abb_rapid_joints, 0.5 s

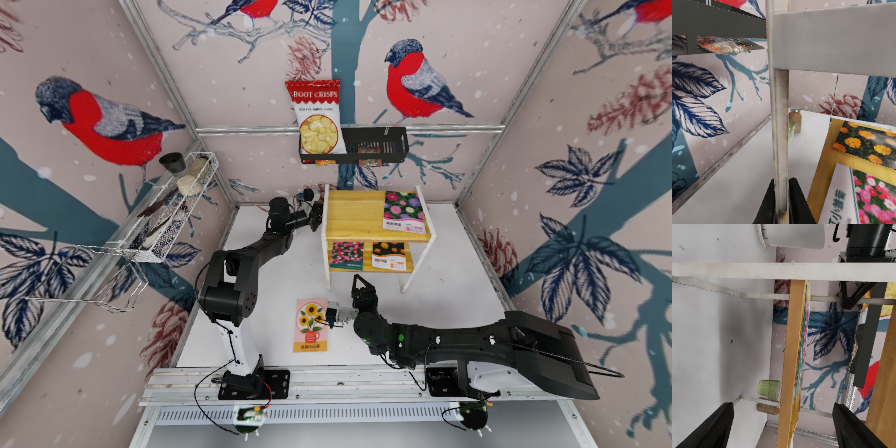R joints 75 87 36 26 59 -70, 234 -2 163, 95 23 -22, 21 6 98, 66. L joints -10 113 73 40 57 0, 486 79 244, 40 -92 0, -92 -40 0, 8. Camera -52 63 796, 65 0 -76, -1 -100 0
T_ROB_R: MoveAbsJ [75.0,86.6,36.5,26.0,58.8,-69.6], vmax, fine, tool0;
T_ROB_R: g_MoveTo 65.6;
T_ROB_L: MoveAbsJ [-9.7,113.1,73.4,39.9,56.7,-0.2], vmax, fine, tool0;
T_ROB_L: g_MoveTo 7.5;

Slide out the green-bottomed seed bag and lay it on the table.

T_ROB_R: MoveAbsJ [65.5,91.1,38.3,33.2,50.2,-75.6], vmax, fine, tool0;
T_ROB_R: g_MoveTo 65.8;
T_ROB_L: g_MoveTo 3.1;
